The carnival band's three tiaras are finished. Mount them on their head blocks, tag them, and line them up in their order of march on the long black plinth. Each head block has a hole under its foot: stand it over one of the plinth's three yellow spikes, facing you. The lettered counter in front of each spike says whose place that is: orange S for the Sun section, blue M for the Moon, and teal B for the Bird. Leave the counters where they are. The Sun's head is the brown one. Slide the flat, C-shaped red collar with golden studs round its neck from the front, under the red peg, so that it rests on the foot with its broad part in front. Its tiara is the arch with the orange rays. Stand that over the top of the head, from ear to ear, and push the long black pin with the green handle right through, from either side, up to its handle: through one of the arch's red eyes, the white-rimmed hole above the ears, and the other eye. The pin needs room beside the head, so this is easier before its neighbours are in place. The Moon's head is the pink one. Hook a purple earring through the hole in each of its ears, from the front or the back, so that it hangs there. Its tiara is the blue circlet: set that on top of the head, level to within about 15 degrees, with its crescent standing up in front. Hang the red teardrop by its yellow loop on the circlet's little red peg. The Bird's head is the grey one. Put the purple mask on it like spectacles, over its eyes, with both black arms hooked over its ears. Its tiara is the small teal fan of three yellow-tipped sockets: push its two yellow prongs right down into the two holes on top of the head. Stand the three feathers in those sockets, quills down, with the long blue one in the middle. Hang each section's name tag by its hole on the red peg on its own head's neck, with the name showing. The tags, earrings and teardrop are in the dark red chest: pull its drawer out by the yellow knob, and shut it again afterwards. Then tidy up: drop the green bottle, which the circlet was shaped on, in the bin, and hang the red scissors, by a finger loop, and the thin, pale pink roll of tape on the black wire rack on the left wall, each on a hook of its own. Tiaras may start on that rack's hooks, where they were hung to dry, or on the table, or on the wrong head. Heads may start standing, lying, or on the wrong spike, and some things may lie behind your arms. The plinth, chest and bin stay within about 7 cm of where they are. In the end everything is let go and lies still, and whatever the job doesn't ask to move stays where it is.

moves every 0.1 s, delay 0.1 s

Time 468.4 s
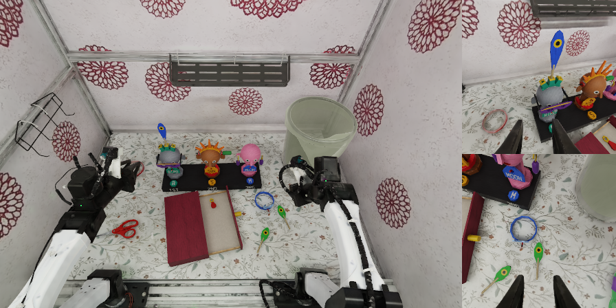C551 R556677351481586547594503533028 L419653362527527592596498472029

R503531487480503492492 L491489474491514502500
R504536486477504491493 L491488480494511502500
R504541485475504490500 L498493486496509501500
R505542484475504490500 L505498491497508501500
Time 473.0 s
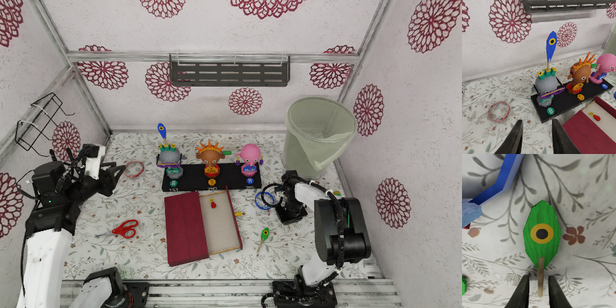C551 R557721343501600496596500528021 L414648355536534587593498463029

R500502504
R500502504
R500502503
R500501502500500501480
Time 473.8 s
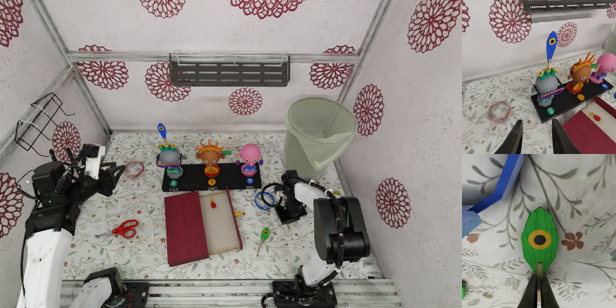C551 R557722344501600497596500527005 L414648355536534587593498463029

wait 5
R500486499499500500497
R500472497
R493457501502501502497
R487447503507501504497
R474443508513503507497
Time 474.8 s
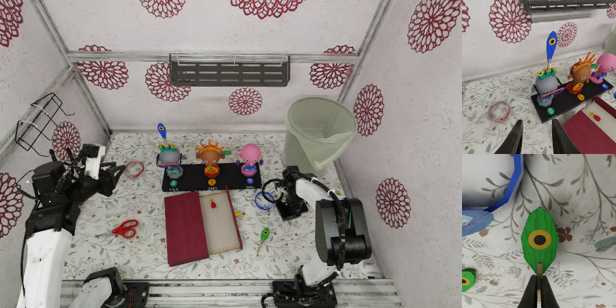C551 R557713346500600499596500527005 L414648355536534587593498463029

R463443511517504510497
R453449516519505513497
R450453520521506514497
R452460523521507514497
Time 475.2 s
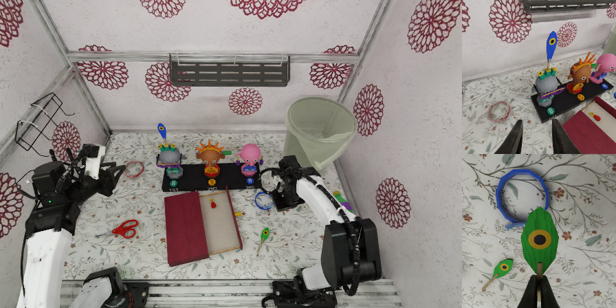C551 R546698350492598516597503525005 L414648355536534587593498463029

R454463526521507513497
R459465527521507512497
R459464529522506512497
R459463531523506512497
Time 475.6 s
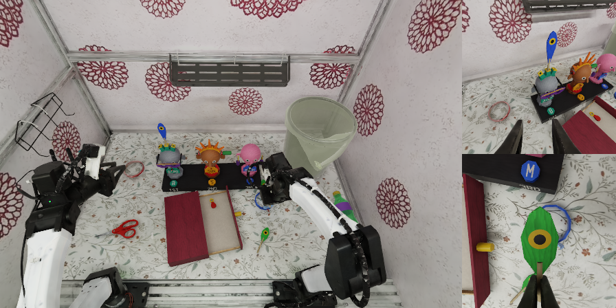C551 R534692355485594530597509522005 L414648355536534587593498463029

R459461532524506513497
R458459533525506513497
R458458534525507513497
R458458533525506513497
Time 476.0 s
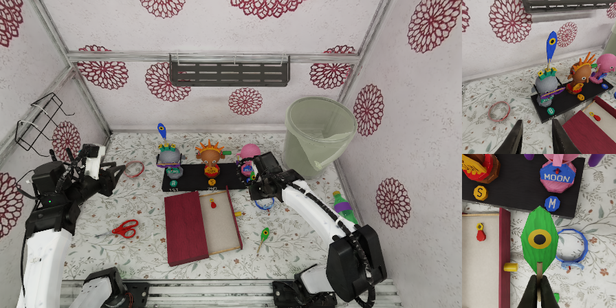C551 R522687361479587544597513521005 L414648355536534587593498463029

R457457534525507513497
R457459535524507513497
R457459535524507514497
R457456535525506514497
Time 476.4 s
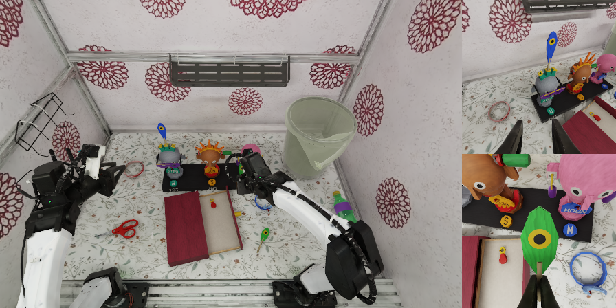C551 R511682367474578557596517520005 L414648355536534587593498463029

R456454534526506515497
R456452533525506515497
R456450532526506516497
R456448532526507516497
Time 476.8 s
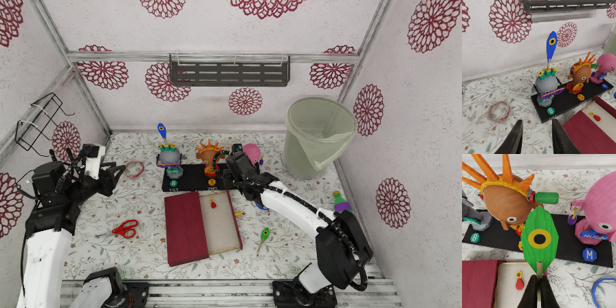C551 R499677374471566569596520521005 L414648355536534587593498463029

R458448530526507517497
R457447529526506517497
R457446528526506518497
R459446526525506518497
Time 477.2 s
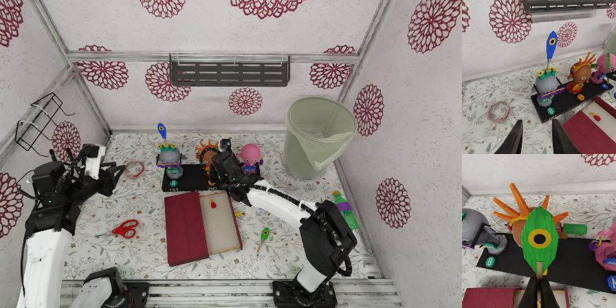C551 R487673381469552580595523521005 L414648355536534587593498463029

R459444524526506518497
R459444523527506519497
R462445521525506518497
R461446520526506518497
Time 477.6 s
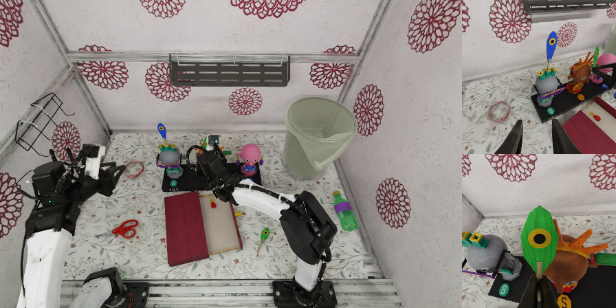C551 R475669388468536588593528522005 L414648355536534587593498463029

R461446519526506518497
R466448515525505518497
R470454511523505517497
R475456508522504516497
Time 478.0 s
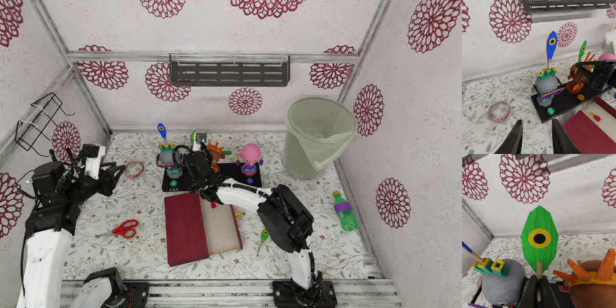C551 R464665394469519593592532524005 L414648355536534587593498463029

R477458506520504515497
R480460503518503514497
R485461500516503513497
R488463499514502512497
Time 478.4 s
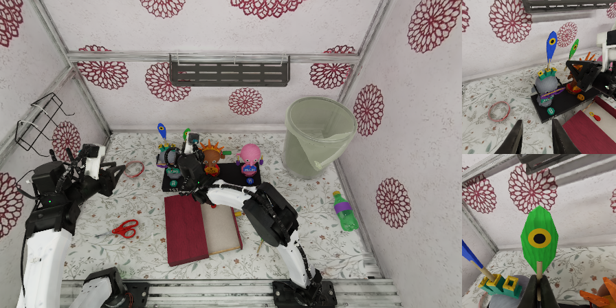C551 R457664397471507595591534526005 L414648355536534587593498463029

R490467498512502512497
R490470497511501511497
R490473496510501510497
R490474495510500510497
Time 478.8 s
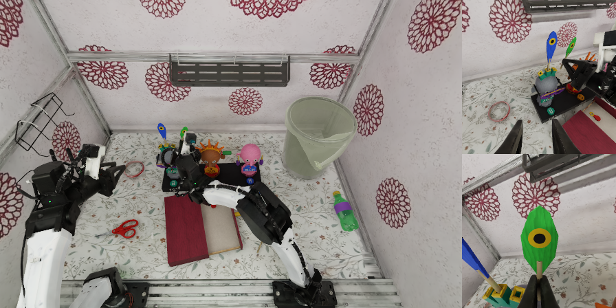C551 R455663398472501596590535526005 L414648355536534587593498463029

R490474495510500510497
R492472495509500509497
R494471494508500509497
R496470493508500508497
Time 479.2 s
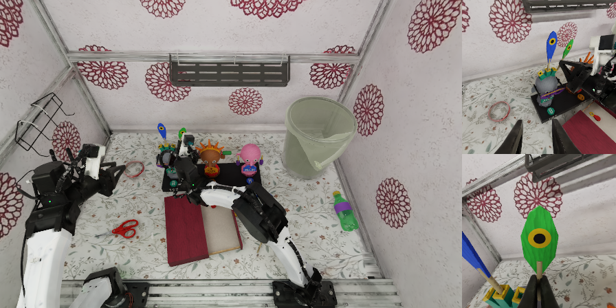C551 R453664399472499596590535527005 L414648355536534587593498463029

R497470493507500508497
R497472493507500508497
R496472493507500508497
R497475493506500507497
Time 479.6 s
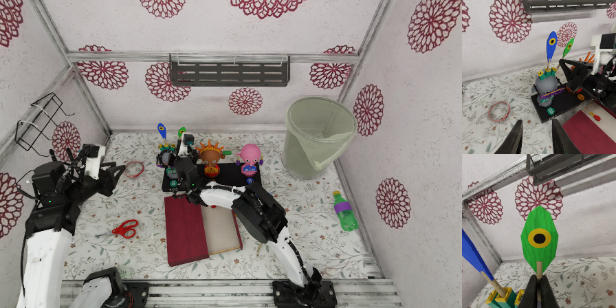C551 R453662398472495596589537528005 L414648355536534587593498463029

R499481495504500506497
R501489498502500504497
R502493500
R502495500
